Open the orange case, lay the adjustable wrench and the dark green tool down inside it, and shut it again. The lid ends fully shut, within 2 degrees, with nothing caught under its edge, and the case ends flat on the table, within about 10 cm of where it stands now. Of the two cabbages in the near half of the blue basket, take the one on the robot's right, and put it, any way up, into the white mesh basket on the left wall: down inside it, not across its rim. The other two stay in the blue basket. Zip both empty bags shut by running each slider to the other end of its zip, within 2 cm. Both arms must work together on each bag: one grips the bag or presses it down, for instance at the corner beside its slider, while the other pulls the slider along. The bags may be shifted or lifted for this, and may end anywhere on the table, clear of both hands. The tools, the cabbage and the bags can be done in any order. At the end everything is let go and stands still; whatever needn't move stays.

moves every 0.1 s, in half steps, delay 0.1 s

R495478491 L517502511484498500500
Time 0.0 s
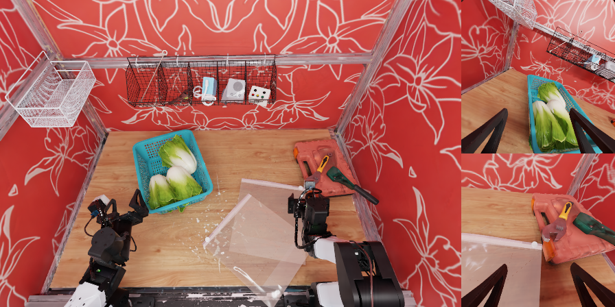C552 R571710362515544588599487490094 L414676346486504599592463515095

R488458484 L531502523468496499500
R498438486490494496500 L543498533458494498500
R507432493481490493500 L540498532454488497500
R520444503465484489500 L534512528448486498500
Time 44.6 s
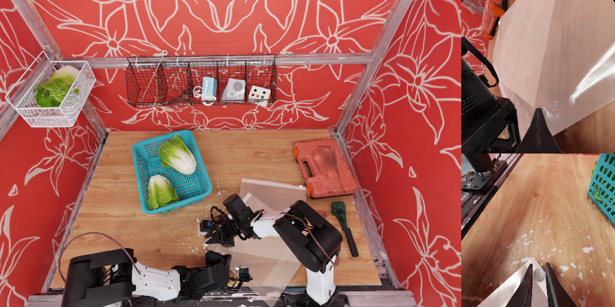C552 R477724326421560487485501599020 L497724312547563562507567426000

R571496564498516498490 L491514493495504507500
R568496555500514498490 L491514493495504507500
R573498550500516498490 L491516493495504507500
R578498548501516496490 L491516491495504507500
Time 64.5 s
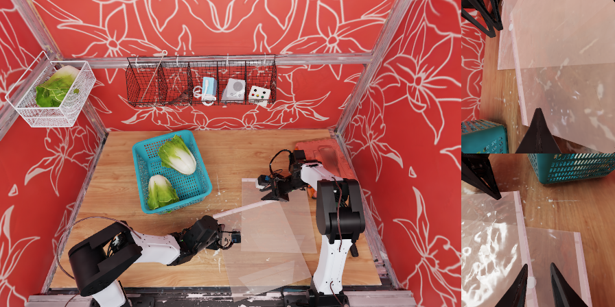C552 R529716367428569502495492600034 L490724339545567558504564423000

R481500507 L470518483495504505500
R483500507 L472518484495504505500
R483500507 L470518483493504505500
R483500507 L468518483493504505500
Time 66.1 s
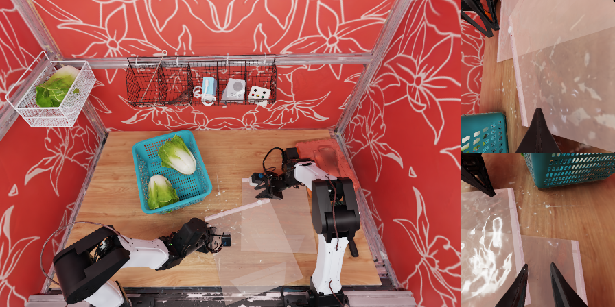C552 R524716369428569502496492600034 L483724337546567558503564423000

L491516493495500505500
L493516493495500505500
L493516493495500505500
L493514493495500505500
L493514493495500505500
L493514493495500505500
L495512493495500505500
L495512493495500505500
L495512495
L495512495
L495512495
L495510495
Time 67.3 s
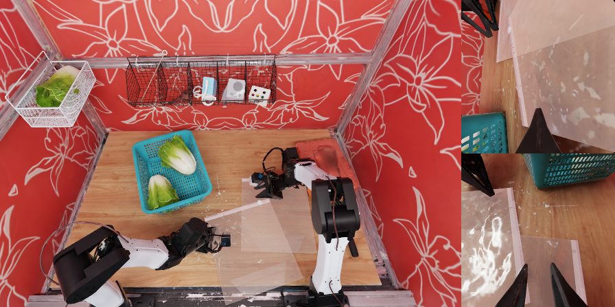C552 R524716369428569502496492600034 L483724337546567557503564423000

L495510495
L495510495
L495510495
L495512495
R506500487498496500500 L495510495
R510500473494494501500 L495510495
R516502460492492501500 L495510495
R519500452490490502500 L495512495
R516500460491492503500 L495510495
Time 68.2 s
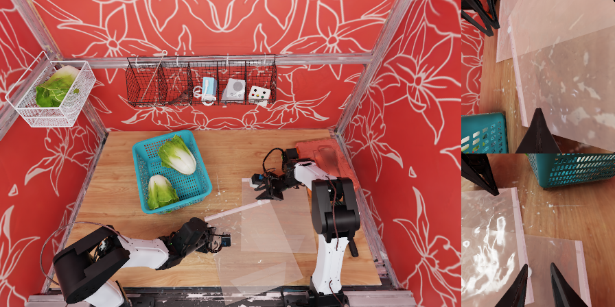C552 R524716367428570499493494600034 L483724337546568557503564423000

R513500468493496503500 L495510495
R510510475493498503500 L495514495
R507518479495500503500 L495518495
R507524483 L495518495
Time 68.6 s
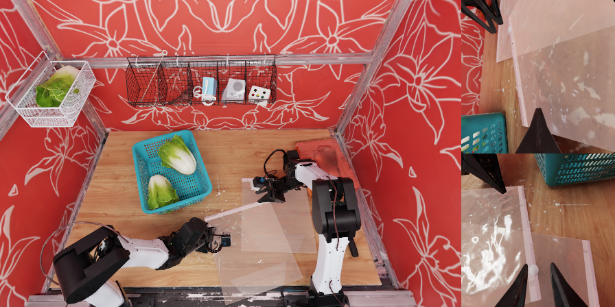C552 R525717364429570496490495599034 L483724337546568557503564423000

R506528485 L495518495
R505526491 L495518495
R505526491 L495518495
R505526491 L495518495
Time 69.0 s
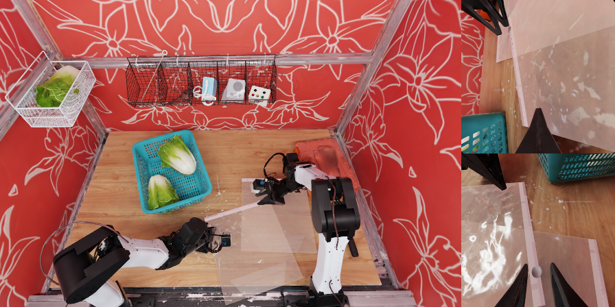C552 R525720363429570496490496599034 L483724337546568557503564423000

R506526489 L495518495
R505524491 L495518495
R505518491 L495518495
R506514489 L495518495
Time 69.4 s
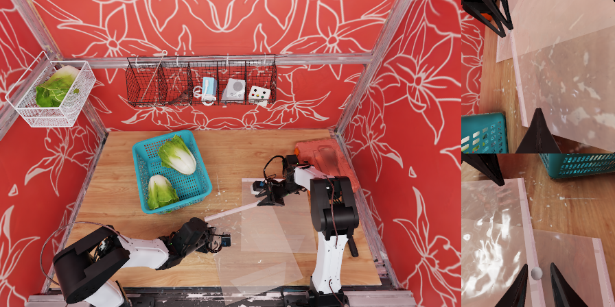C552 R525723363429570496490495599034 L483724337546568557503564423000

R506514489 L495518495
R506512489 L495518495
R506512489 L495518495
R508512489 L495518495
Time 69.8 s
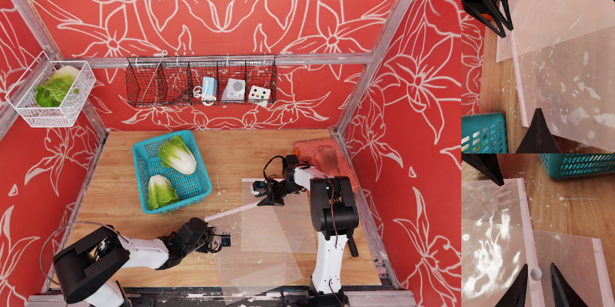C552 R525723364428570496490495599034 L483724337546568557503564423000

R506512489 L495518495
R506512489 L495518495
R506512489 L495518495
R505510491494498497500 L495518495
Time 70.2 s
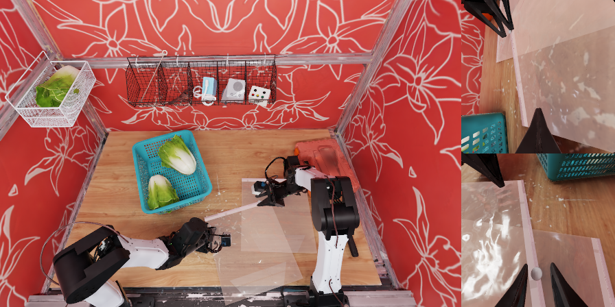C552 R525723363426568497491494599034 L483724337546568557503564423000

R505510491495498495500 L495518495
R505510491495498495500 L495518495
R503510492495500495500 L495518495
R503510492495500495500 L495518495
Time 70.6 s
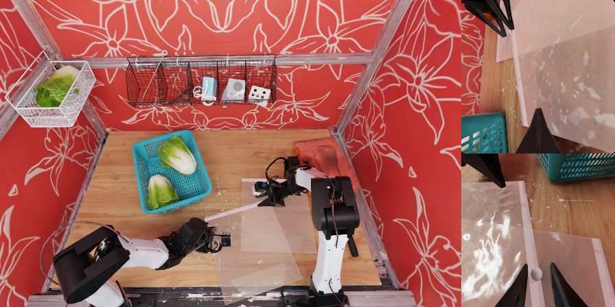C552 R525723363426567497490494599034 L483724337546568557503564423000

R503508494495500495500 L495518495
R503508494497500495500 L495518495
R503508496 L495518495
R505506497 L495518495
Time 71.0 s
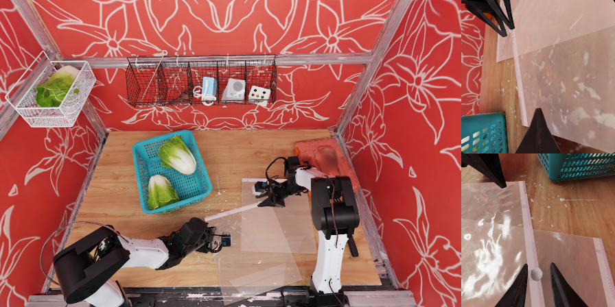C552 R526723363426567496491496599034 L483724337546568557503564423000

R505506497 L495518495
R505506497 L495518495
R505506497 L495518493
R504506499 L495518495
R504506499 L495518495
R504506499 L495518495
R504506499 L495518495
R504506499 L495518495
R504506499499500496466 L495518493
R502506498499500496466 L495518493
R503506509505500497486 L493518495
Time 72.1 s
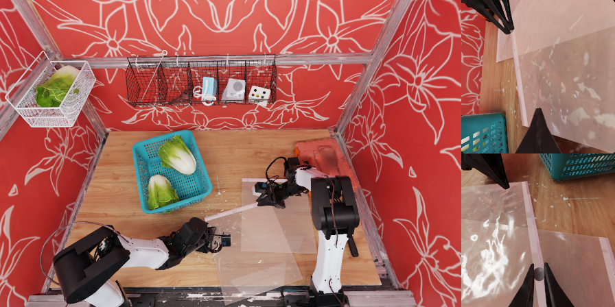C552 R526723361426567493490499600016 L483724337546568557503564423000

R502504510507500497486 L493518495
R504504511507500497486 L493518495
R514500512507500497490 L493518495
R528496516507500497490 L493518493
R524498516505500497490 L493518493
R534496517507500497490 L493518495
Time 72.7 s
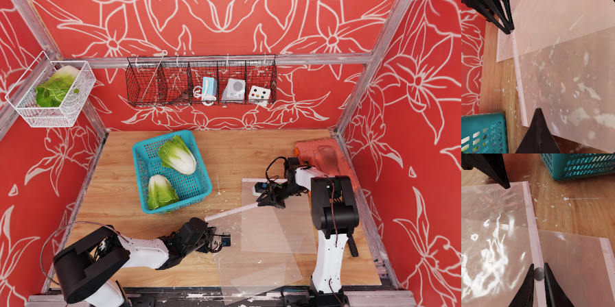C552 R526723361426567493489499599016 L483724337547567557503564423000

R539496520507502497490 L493518493
R541496523507502497490 L493518493
R533498519507502497490 L491518493495500505500
R529498519507502497490 L491518495495500505500
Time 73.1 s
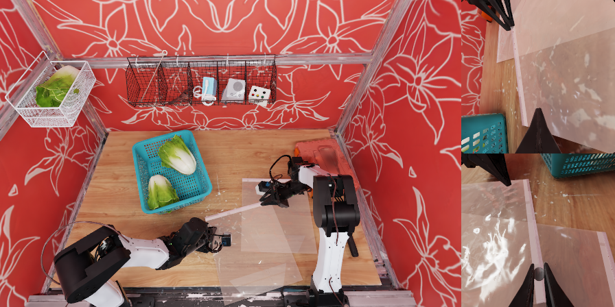C552 R529723362426567492489500599016 L483724337547567557503564423000

R531496521509504497490 L491518493495500505500
R535496522509504495490 L491518493495500505500
R537498524509504495490 L491518493497498506500
R535498526509504495490 L489518494497498506500
